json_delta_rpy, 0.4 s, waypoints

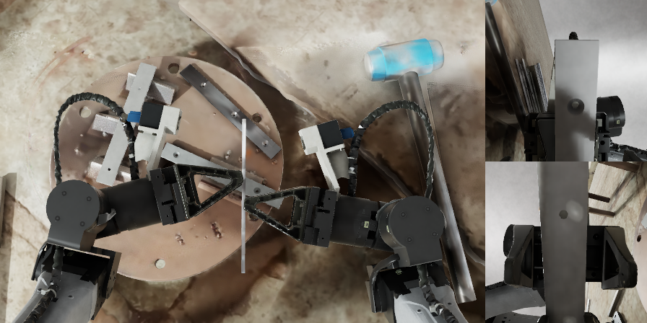R 258 -14 229, 16 99 4, 25 0 -97, 22. L 288 12 234, 24 -97 5, -21 0 98, 66. Camera 87 0 1049, 27 0 -96, 0 -100 0

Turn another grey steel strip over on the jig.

{"right": {"rotation": {"roll": -0.1, "pitch": 0.5, "yaw": -0.6}, "grip": 0.00}, "left": {"position": {"x": 2.0, "y": -6.0, "z": 2.0}, "rotation": {"roll": -0.5, "pitch": -2.5, "yaw": 0.7}}}
